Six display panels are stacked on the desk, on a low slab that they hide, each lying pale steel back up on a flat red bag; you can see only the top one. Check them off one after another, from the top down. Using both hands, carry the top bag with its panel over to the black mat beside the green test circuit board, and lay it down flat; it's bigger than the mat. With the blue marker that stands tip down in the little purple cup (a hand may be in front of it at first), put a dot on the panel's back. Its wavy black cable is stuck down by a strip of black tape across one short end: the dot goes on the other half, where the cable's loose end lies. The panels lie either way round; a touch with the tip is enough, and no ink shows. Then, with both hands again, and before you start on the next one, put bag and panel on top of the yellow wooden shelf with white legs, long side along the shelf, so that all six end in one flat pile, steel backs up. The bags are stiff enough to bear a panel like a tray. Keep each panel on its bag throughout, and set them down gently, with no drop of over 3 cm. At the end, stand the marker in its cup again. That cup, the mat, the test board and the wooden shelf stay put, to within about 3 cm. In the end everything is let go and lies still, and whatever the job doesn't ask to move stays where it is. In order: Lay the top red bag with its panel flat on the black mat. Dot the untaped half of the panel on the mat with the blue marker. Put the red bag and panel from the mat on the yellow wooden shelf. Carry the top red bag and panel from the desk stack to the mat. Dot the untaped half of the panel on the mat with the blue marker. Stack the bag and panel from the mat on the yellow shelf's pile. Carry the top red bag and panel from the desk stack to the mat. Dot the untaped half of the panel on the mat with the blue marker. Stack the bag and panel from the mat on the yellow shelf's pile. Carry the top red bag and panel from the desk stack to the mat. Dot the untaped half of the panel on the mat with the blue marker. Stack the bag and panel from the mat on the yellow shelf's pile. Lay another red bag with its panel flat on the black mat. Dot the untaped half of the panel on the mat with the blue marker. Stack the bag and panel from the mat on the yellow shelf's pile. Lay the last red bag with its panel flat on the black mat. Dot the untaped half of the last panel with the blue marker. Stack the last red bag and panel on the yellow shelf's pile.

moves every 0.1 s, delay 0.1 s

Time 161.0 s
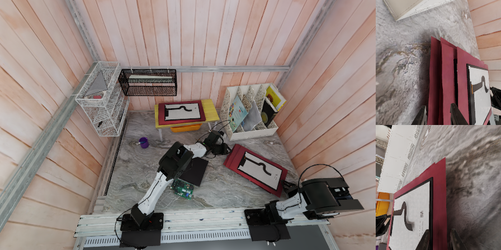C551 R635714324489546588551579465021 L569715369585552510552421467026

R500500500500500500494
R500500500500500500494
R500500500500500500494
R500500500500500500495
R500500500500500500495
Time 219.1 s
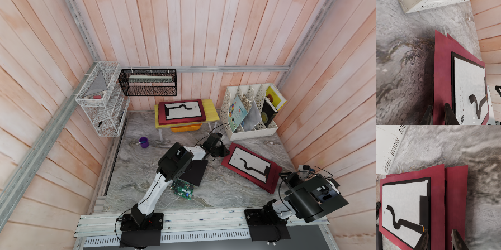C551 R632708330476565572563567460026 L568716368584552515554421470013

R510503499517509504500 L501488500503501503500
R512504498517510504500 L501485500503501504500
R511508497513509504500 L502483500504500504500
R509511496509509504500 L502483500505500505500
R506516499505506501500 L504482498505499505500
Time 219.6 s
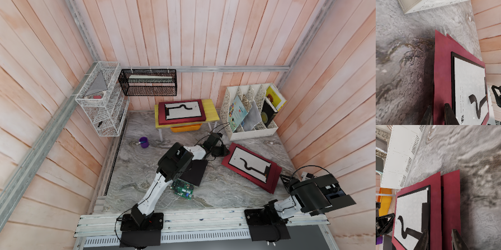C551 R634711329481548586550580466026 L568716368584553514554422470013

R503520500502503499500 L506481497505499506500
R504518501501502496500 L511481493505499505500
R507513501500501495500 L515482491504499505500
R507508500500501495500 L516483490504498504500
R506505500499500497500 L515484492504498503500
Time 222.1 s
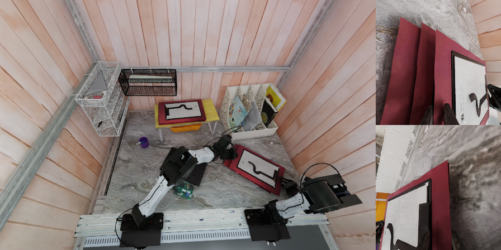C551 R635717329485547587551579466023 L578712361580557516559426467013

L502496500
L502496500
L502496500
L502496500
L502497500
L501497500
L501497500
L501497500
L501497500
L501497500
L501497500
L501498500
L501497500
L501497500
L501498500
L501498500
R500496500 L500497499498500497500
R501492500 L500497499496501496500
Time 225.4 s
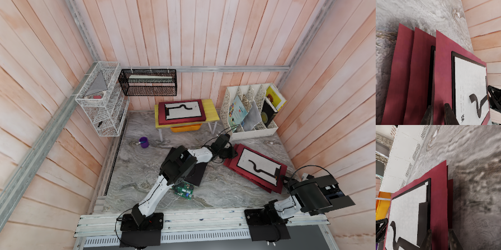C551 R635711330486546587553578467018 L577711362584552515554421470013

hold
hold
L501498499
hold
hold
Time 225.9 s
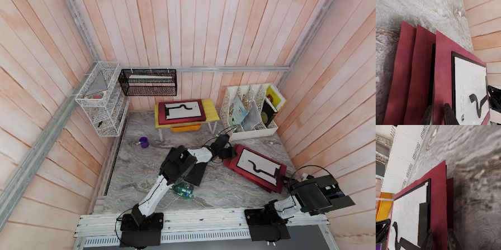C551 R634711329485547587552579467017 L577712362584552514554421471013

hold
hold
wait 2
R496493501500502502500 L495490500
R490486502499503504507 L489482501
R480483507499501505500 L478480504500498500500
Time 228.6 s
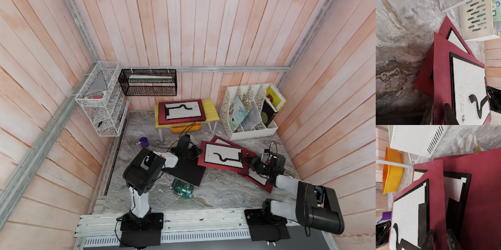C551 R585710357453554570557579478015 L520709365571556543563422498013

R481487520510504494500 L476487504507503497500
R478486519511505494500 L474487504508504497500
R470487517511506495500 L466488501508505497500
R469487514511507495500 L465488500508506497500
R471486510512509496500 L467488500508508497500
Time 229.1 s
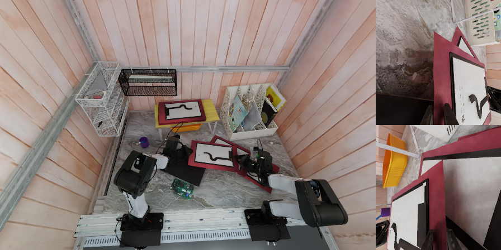C551 R571710358452554569559578481015 L505709365570555545562422498013

R473487506511511496500 L469489498508509497500
R474489502510512497500 L471491496507510497500
R475490499509512498500 L472492494506510498500
R476490497509512499500 L474493493506511498500
R477490496509512499500 L474493492506511498500
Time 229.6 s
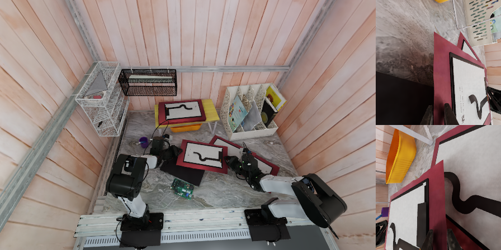C551 R555709355456552574560578481015 L490707365572552545562422492013

R476490494509513499500 L474495491506512499500
R476489494508513500500 L474495490506512499500
R474487493508513501500 L473495491506512499500
R474485493508513501500 L474494493506512500500
R473485492508512502500 L474495494505512500500
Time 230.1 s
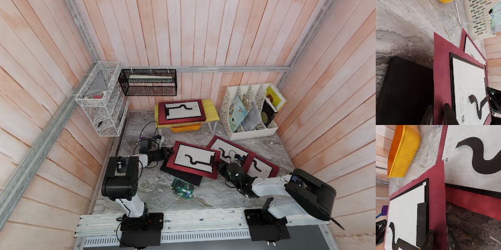C551 R542709347462550578559578479015 L478707362576551541561422485013

R474487492507511502500 L476497493504512500500
R483489496506509502500 L484501493502510500500
R488497496504506500500 L489510491498507499500
R491503497504504498500 L492517490494505498500
R490505496503502497500 L492519490492503497500
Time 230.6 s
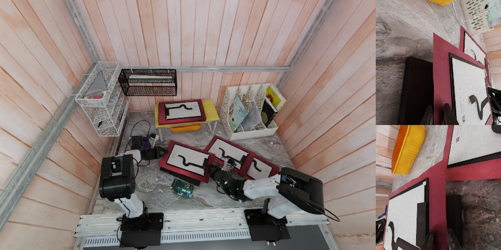C551 R533710342466549580558578476016 L470706361577551538561424478013

R490503497504501497500 L493517491492502496500
R491500498505500497500 L495513491492502496500
R493500501506500497500 L497513493492501496500
R495499502506500498500 L499513495493501495500
R496499503506500499500 L500514495494501495500
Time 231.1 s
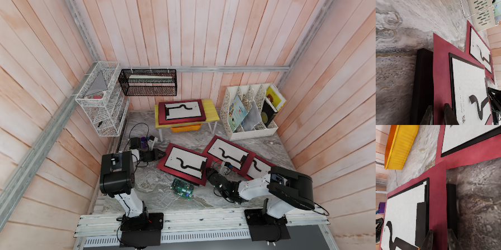C551 R531714340467551579559577475016 L468710360577553536562424479013

R496499503506500499500 L500514495494501495500
R496499503507500500500 L500514495494501495500
R497497503507499500500 L501512495494501495500
R497494503507499500500 L501510494494500495500
R498492502506499500500 L502507493494500495500
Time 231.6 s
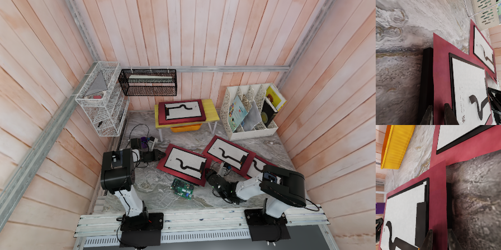C551 R530717340467551579559577475016 L468713361577553536562424479013

R498491502506499500500 L502507493494500495500
R498491502506499500500 L502507493494500495500
R498491502506500500500 L502507493494500495500
R498491502506500500500 L501507493494500496500
R496492502505499501500 L500506493494500497500
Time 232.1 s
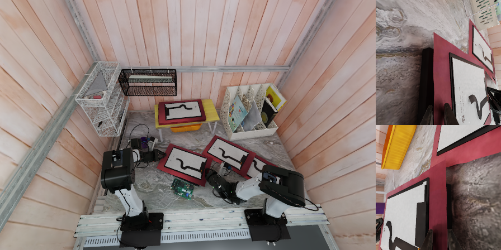C551 R531717341468550580560576477016 L468714361578551535560423479013

R496492502504500502500 L500504494495500498500
R495492502502500503500 L500503496496500499500
R495493502501500503500 L500503497497500500500
R496493502501500504500 L501502497
R496493502501501504500 L501502498
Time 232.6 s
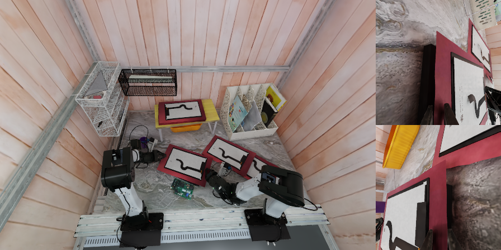C551 R531716340468549581562576479016 L468714360579550534558421481013

R496493502501501504500 L501501498
R496494502501501504500 L501501498
R496494502501501504500 L501502498
R496494502501501504500 L501502498
R496495502500500503500 L501502498
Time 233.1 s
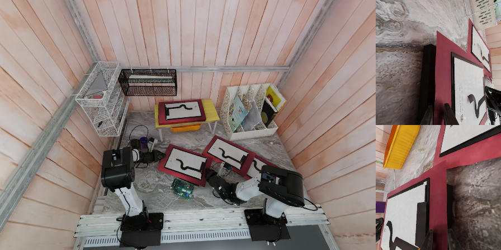C551 R531716341468548581562576479016 L468714360579551534558421482013

R496495502500500503500 L501502498
R496495502500500503500 L501502498
R496495502500500503500 L501502498
R497495502501501503500 L501502498
R497495502501501503500 L501502498
R497495502 L501502498
R496495502 L501502498
R496495502 L501501498
R496495502 L501501498
R497501501500499502500 L500506498
R498507501 L499511498498499500500
R499511501 L499515498
R500513502500499503500 L498517499
R500509502500499503514 L499512499500499500514
R500505501500499503510 L499507499501499500514
R502504500 L499502501502499501508
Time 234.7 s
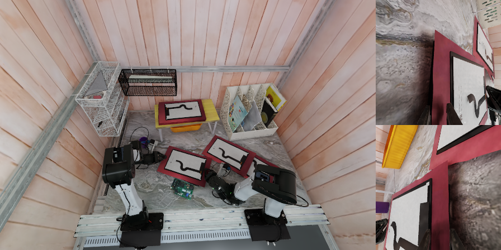C551 R528717341464545581557580481027 L469719358580552531558420486026

R508510499499500497500 L496499506504498501500
R509512499499500496500 L496499506504499501500
R510512499498500495500 L496499506504499501500
R513513498499501495500 L489500509507501502500
R515514496499502494500 L482500511509502503500
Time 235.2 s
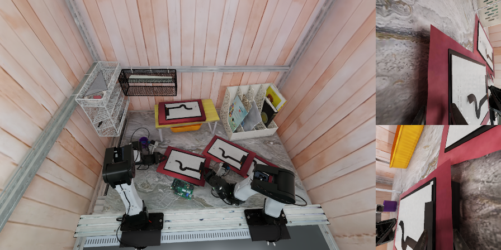C551 R528717341462545581556581482027 L469719358580551532558420485026

R514513497499502495500 L474495514506500508500
R514512498499503494500 L467491516502497514500
R515512498498503493500 L466479516500495519500
R514513498498503493500 L467468513499495523500
R515513498498503493500 L473470510501496520500
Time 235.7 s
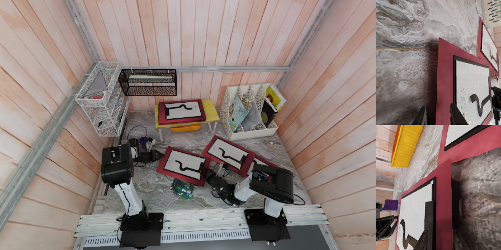C551 R528717341462544581555582482026 L462715362575558532565425485026

R514513498498503493500 L472468509501495521506
R514512498498503493500 L472470506498494522506
R512510499498503494500 L474474506498495519500
R510507500499502495500 L470467509500495522500
R507505499499501497500 L467466508499495525500
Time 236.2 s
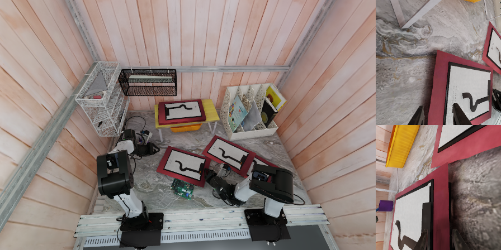C551 R530719341465546581558579481026 L456703365561571534578439489031

R504504499 L470471506499496522500
R501502500 L463475509500496525500
L456482509498495528500
L450486512498495530500
L450489515498495529500
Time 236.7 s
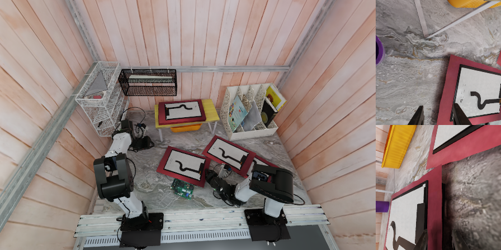C551 R532720340466547581559578480026 L446694368541585534591459494031

L455496512498496525500
L459503509497496521500
L464504508498497518500
L467502510499497516500
L469499511501498514500
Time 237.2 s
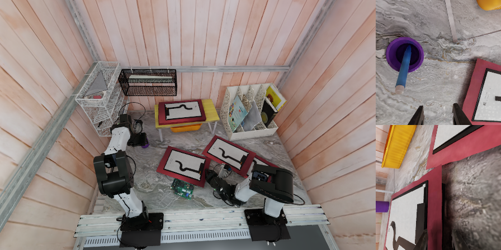C551 R532720340466547581559578480026 L437695371524593530597476497031

L473497510501498512500
L475497510502498510500
L475498510502497509500
L475499511503497509500
L474499512503497509500
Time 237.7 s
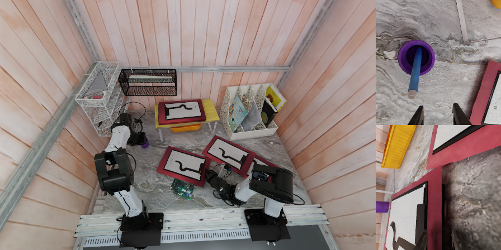C551 R532720341466547581559578480026 L435697372519594528598481498032

L475497512504497508500
L477496512504497508500
L479494511504498507500
L480494510504498507500
L480493510504498507500
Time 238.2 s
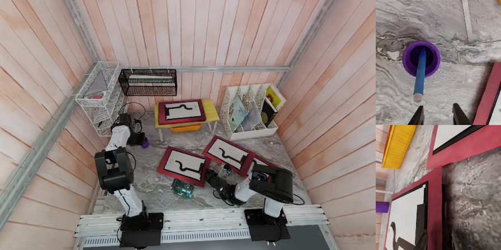C551 R532720341466547581559578480026 L434698372518594528598482498032

L480493509504498507500
L483494508503498506500
L489497505502499504500
L495499502
hold
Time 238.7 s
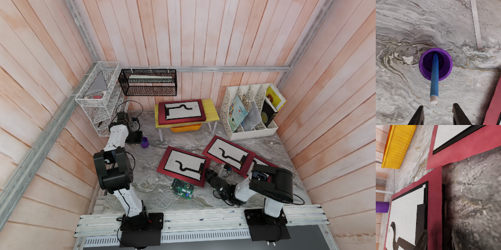C551 R532720341466547581559578480026 L429696375512594531599488499032

hold
hold
hold
R498500499 L502507502
R497500499500501500500 L502514504
R496500498 L503521506499500498500
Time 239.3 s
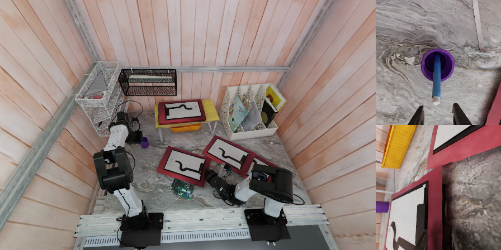C551 R531720341466547581559578480026 L428697376511594532599488499032

R496500498 L504526506
R497501497 L505526504
R497501496 L506524504
R499501497 L506516502
R500501498 L506510500
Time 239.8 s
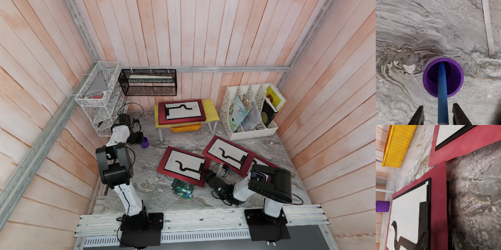C551 R529720340466547581559578480026 L427705379512594531599488499032

R501501498 L507507497
R502501498 L508506496
R502501498 L507505495499501498494
R502501498 L505502497500500498494
R502501498 L504500499500500498488
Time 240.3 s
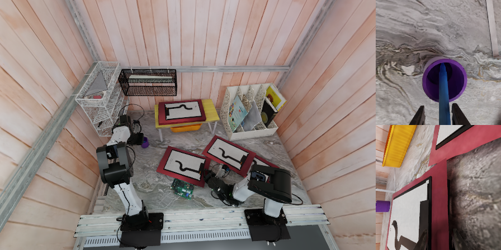C551 R529720340466547582559578480026 L428707378512594530599487499026

R502501499 L503498501501500499488
R502501500 L502497501501500500488
L501497501501500500491
L500497500500500500493
L499497500500500500494
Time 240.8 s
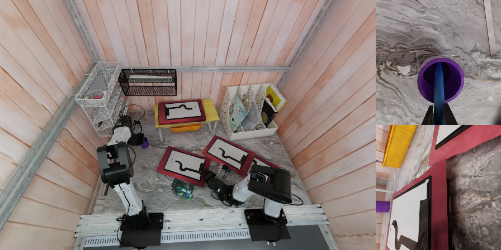C551 R529720340466547582559578479026 L429707378513594531599486499011

L499497500500500500495
L499497500500500500495
L499487500501500500504
L499476500502501501500
L498462497
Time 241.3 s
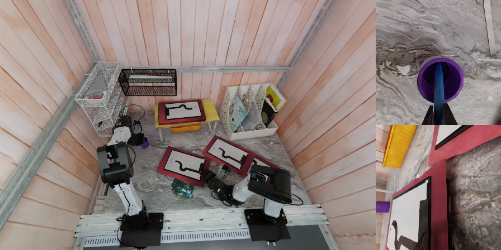C551 R529720340467547582559578479026 L429706377514595530599486499011

L497451494503501501500
L494446489502498502500
L492448484500496502500
L504466475496495502500
L516483469493494503500
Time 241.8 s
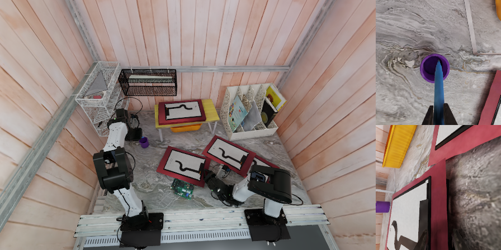C551 R529720340467547582559578479026 L429689375512593533599487500011

L524494467491494504500
L531502467490495504500
L531504469491495504500
L529505469492494505500
L519503476495495505500
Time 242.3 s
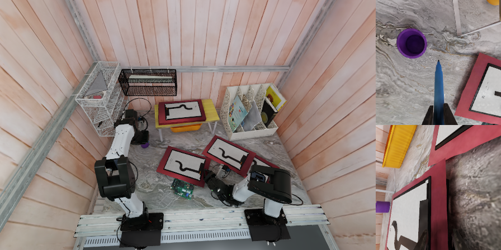C551 R529720340467547582559578479026 L443688365510597524599489504011

L519502477495495505500
L521502477495494505500
L526503474494494505500
L520502478495495505500
L519502477495495505500
